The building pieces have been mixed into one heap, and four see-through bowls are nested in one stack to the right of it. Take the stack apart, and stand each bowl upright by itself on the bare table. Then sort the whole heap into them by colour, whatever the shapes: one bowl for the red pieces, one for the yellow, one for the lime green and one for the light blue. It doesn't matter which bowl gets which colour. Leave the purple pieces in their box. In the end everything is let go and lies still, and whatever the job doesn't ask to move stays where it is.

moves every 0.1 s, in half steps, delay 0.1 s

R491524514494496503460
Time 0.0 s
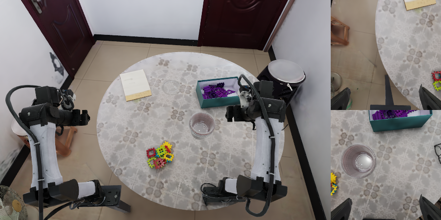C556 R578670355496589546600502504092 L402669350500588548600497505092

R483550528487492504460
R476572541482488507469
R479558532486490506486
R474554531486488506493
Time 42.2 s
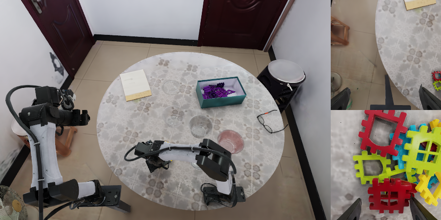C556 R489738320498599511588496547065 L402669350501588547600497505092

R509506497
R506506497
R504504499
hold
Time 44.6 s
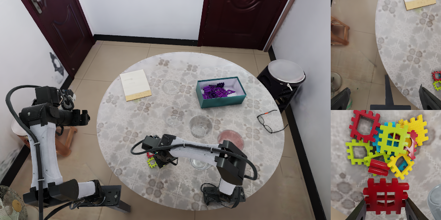C556 R500724321499599512586495551050 L402669350501588547600497505092

R568448506497468506490
R571450503497466506490
R566456502496468504490
R566458502497466506490
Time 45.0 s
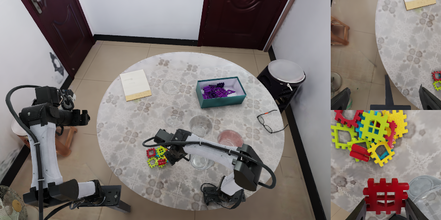C556 R512718323498599510579495561050 L402669350501588547600497505092

R569462502496464507490
R565466500496466507490
R568476500497462506490
R572486499496460504490
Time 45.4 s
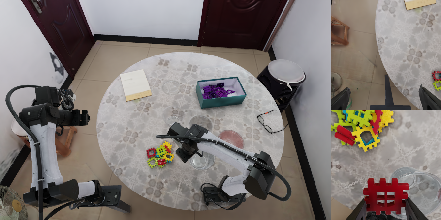C556 R524713325497600509571496570050 L402669350501588547600497505092

R568492498496462504490
R559512500497462506490
R552532505500460508490
R541536505500464508490
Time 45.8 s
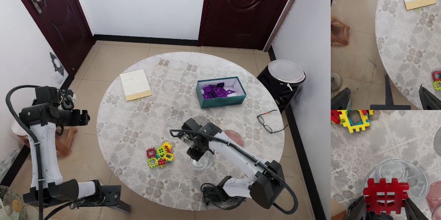C556 R537714327496600507561497579050 L402669350501588547600497505092

R528544500499470507490
R516554499499478507490
R516560496497484506490
R510538493496488504490
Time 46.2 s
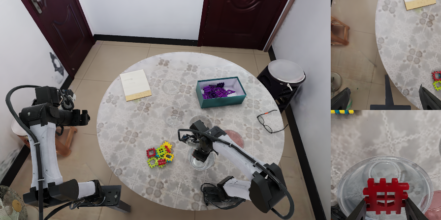C556 R543724329495600506552497585050 L402669350501588547600497505092

R501530493496490504490
R496530496497494506490
R499534493494496506490
R499530493493498504490
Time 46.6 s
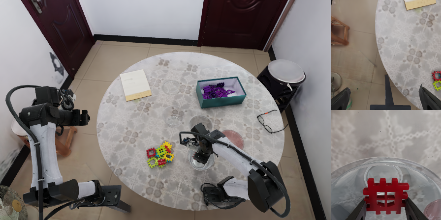C556 R544731328495600506549497587050 L402669350501588547600497505092

R497524494494498506490
R496520496496498504490
R497516494497498506490
R496514496497498506490
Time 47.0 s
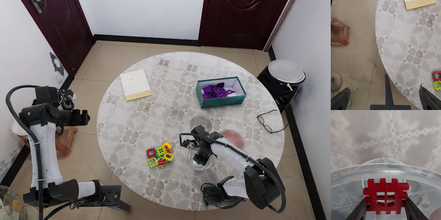C556 R545736328496600504549498587050 L402669350501588547600497505092

R496514496496498504490
R496514496496498504490
R496508496497498506490
R496502496497498506490
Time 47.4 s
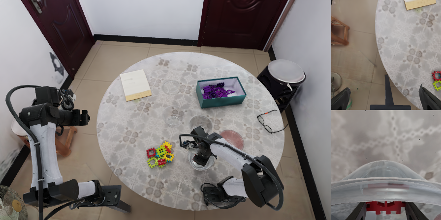C556 R545738328496600504549499587050 L402669350501588547600497505092

R494498497497498506490
R496498499497498506490
R494498497497498506490
R493496499499498507490
R493496499497498506490
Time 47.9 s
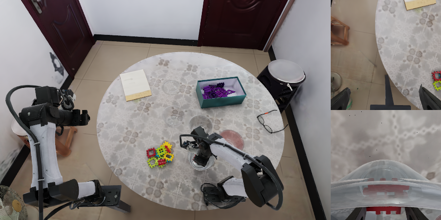C556 R545739328496600503549499587050 L402669350501588547600497505092

R496498499
R497498500
hold
hold
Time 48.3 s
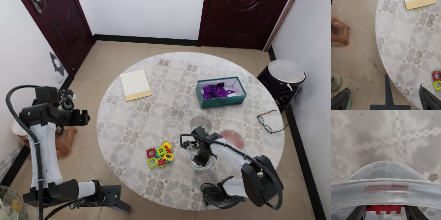C556 R544739327494600502548501588050 L402669350501588547600497505092

hold
hold
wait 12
R491474517510500504514
R484450530517500509508
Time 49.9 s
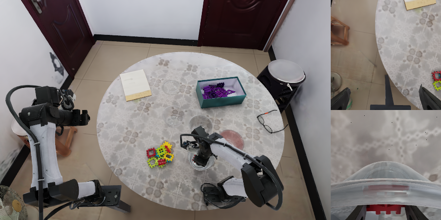C556 R544739327493600502548501588052 L402669350501588547600497505092

R483412523513498507500
R486388506507496504500
R462394507500486503500
R436410512497476503500
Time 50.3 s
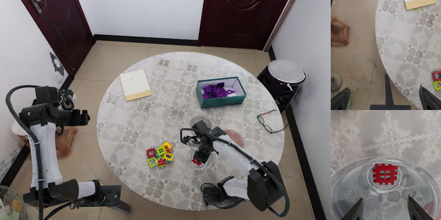C556 R543725329492600503548501588058 L402669350501588547600497505092

R415444514494470503500
R409472511494470503500
R415486505494472503500
R417496506496474504511
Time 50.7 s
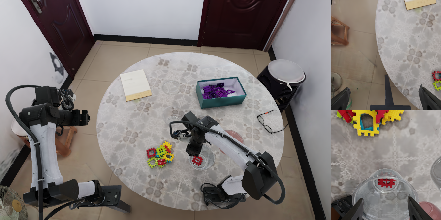C556 R530715333492600501535502594058 L402669350501588547600497505092

R412506511497474506511
R411512509496474507506
R433510507497480506500
R432512505497480506500
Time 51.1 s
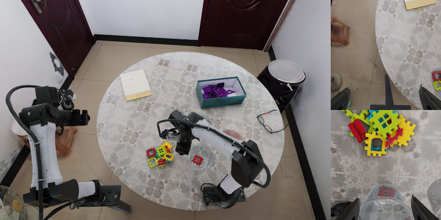C556 R518716335491600497523505597068 L402669350501588547600497505092

R422516507497476506500
R412524505496472507500
R411530504494470506500
R411528504494470506500
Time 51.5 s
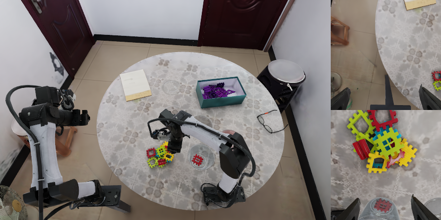C556 R507719338490599494513507599068 L402669350501588547600497505092

R411528504494470506500
R411530501493470504500
R414530498493470501500
R422530492493472501500
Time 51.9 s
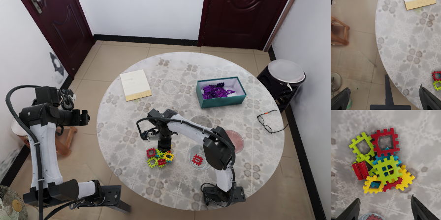C556 R494724341490599491500509600068 L402669350501588547600497505092

R435530488493478501500
R449526488494484500500
R458522488494490500500
R465520487494492500500
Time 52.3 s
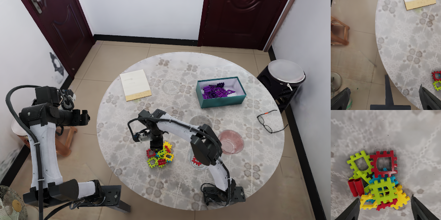C556 R484728343490599488491511599068 L402669350501588547600497505092

R469518486494492500500
R473518484496492499500
R473516484496494499500
R475516483496494499500
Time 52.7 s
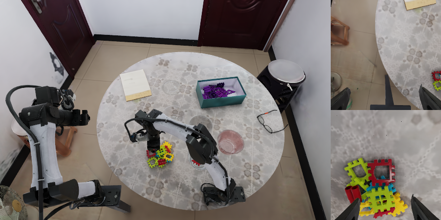C556 R481730343491599487489512599068 L402669350501588547600497505092

R475516486496494499500
R479516484496494499500
R483514483
R487510482
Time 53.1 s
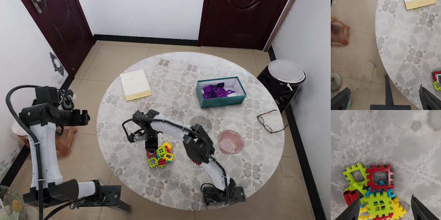C556 R478731343492599487488512599068 L402669350501588547600497505092

R489508483
R489508483
R490510482
R492510483
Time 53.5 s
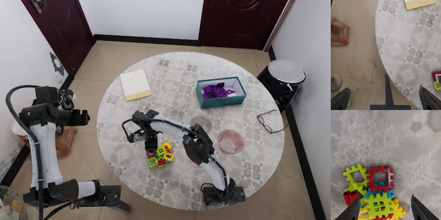C556 R478731343492599486488512598068 L402669350501588547600497505092

R493508484
R494504491
R499502496
hold
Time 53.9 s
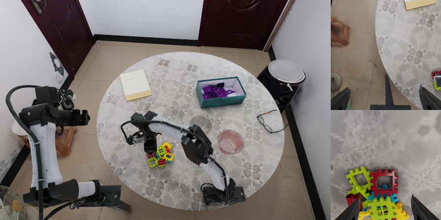C556 R477732341492599485486514598068 L402669350501588547600497505092

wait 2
R506520494
R511536489
R521546482
R523536480
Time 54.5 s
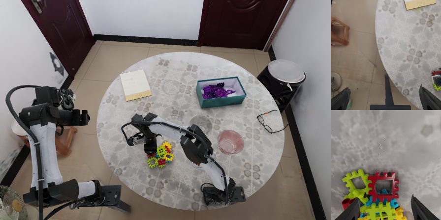C556 R477737340492598484486514598068 L402669350501588547600497505092

R518520485
R514510489
R513502490
R509492494
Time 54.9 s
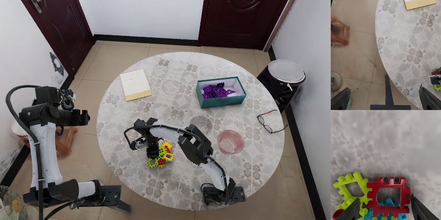C556 R480744338495598483486516598068 L402669350501588547600497505092

R501490496
R497492500
R493496501
R489498503
R490498504
R490498504
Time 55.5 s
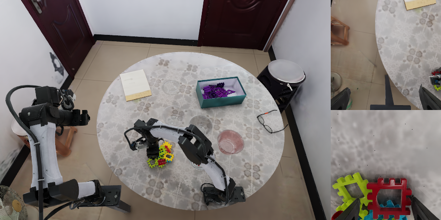C556 R479744338494598483486516598068 L402669350501588547600497505092

R493500504
R496500504
R496500504
R496500504
R496500504
R497500503
hold
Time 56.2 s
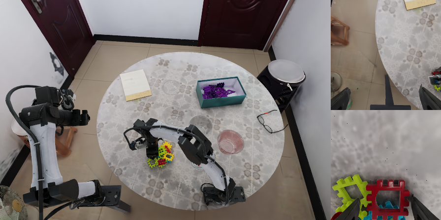C556 R479744338493598484486515598068 L402669350501588547600497505092

hold
hold
R500500500500500500469
R500500500500500500469
R500500500500500500484
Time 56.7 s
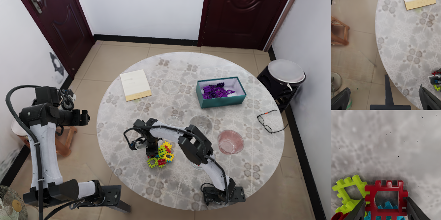C556 R478744339493598484486515598052 L402669350501588547600497505092

R500500500500500500488
R500500500500500500488
R500500500500500500488
R499488501
R499476504501500501490
R496442507504500504490
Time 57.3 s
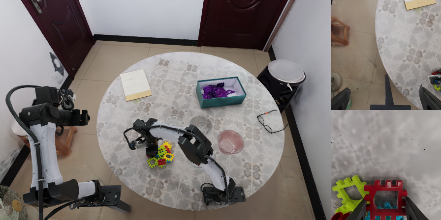C556 R478743339492599485486514598050 L402669350501588547600497505092

R500412508504500504490
R525414503504504504490
R550426496507510504490
R578440485504514501490
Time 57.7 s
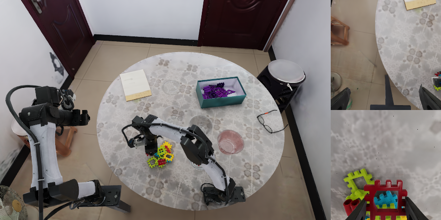C556 R478736339492598484486514598050 L402669350501588547600497505092

R574456489503514497490
R576460495506520497490
R585460492506524497490
R595452491507528496490
